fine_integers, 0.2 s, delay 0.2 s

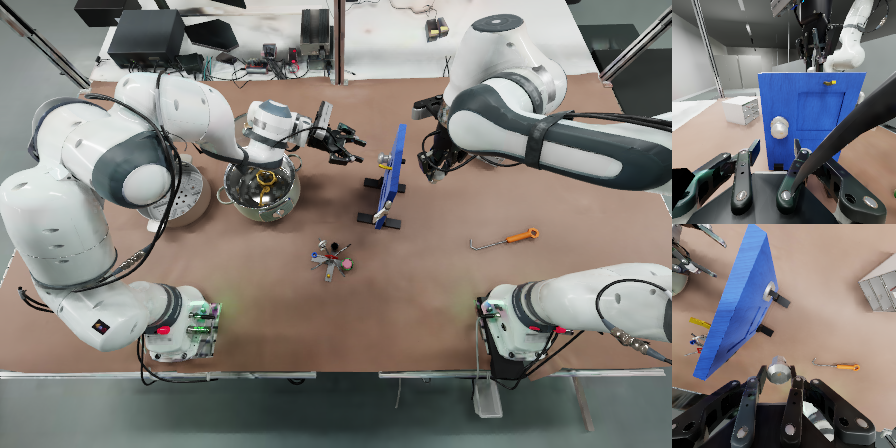R 318 -242 317, -14 -6 -99, 35 -94 1, 38. L 463 -56 205, -20 -94 -28, -98 21 0, 56. Camera -51 22 935, 35 1 -94, 0 -100 -1
31830,-24234,31654,30476,5438,-2290,3801,46265,-5649,20500,12346,-15232,9277,5576

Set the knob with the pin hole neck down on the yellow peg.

26343,-18815,34819,30177,2995,-2639,0,46250,-5648,20500,12350,-15225,9267,5621
